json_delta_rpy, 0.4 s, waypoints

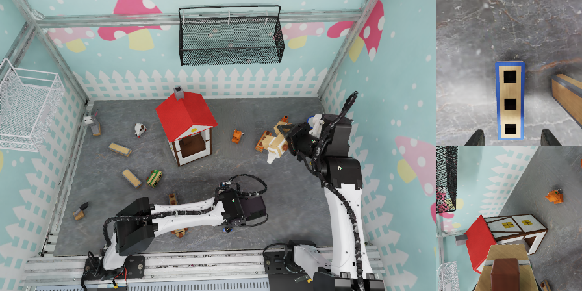R 323 -246 336, 75 44 -49, -32 -41 -85, 31. L 141 -81 73, 23 0 -97, 12 -99 3, 49. Camera -105 -27 986, 51 -3 -86, -3 -100 2

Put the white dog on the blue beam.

{"right": {"position": {"x": 0.0, "y": 0.0, "z": 0.1}, "grip": 0.00}, "left": {"position": {"x": -0.2, "y": 2.7, "z": -4.7}, "rotation": {"roll": 0.6, "pitch": -0.8, "yaw": 0.1}, "grip": 0.51}}
